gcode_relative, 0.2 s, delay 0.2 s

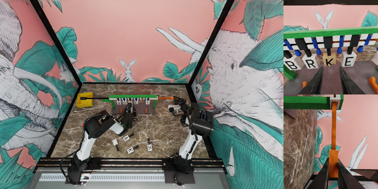R 447 -328 159, 84 54 -1, 1 0 100, 18. L 409 26 98, 100 -2 -9, -2 -100 -3, 41. Camera -118 -55 897, 63 -1 -78, 0 -100 1

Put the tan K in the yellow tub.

T1 G91 G1 X0.0 Y0.0 Z0.0 A0.0 B0.0 C0.0 S14.5
T2 G91 G1 X6.9 Y-0.4 Z0.7 A-0.3 B-0.2 C0.8 S40.8
